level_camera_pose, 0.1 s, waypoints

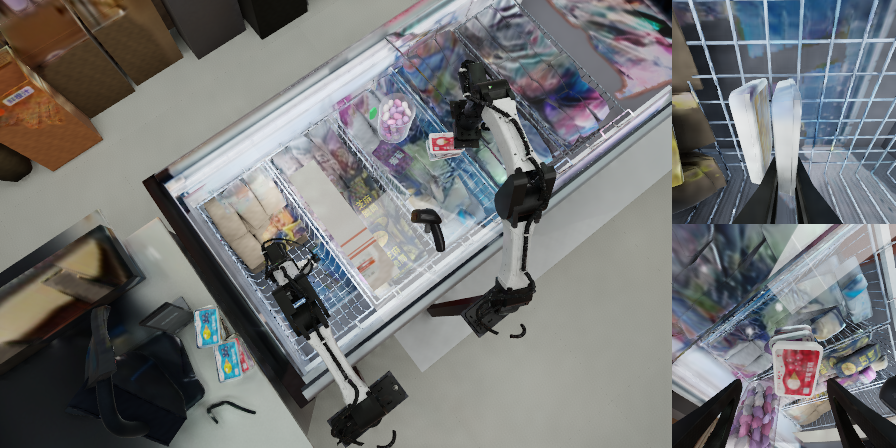R 347 1112 525, -3 100 9, 5 9 -99, 87. L -147 1479 145, 0 100 -1, 60 -1 -80, 15. Camera 1620, 0 97 23, 100 0 0
R587778381497600509505509401087 L463870286500600499560499420015

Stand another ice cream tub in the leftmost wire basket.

R588785378499600500505500400086 L463870286500600498560499420012
